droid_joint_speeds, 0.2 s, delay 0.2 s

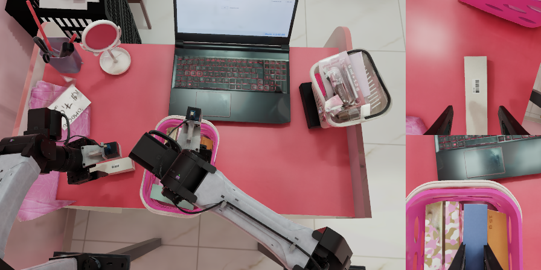R joints 58 120 111 -66 27 63, 308 45 149, 50 -3 -86, -14 -99 -4, 20. L joints 8 89 59 -57 22 83, 273 286 79, 9 -36 -93, -97 -24 0, 54. Camera 144 -8 844, 27 4 -96, 4 -100 -3

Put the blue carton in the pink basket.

[0.00, 0.01, -0.10, 0.11, 0.00, 0.00, 0.84, 0.00, 0.00, 0.00, 0.00, 0.00, 0.00, 0.42]
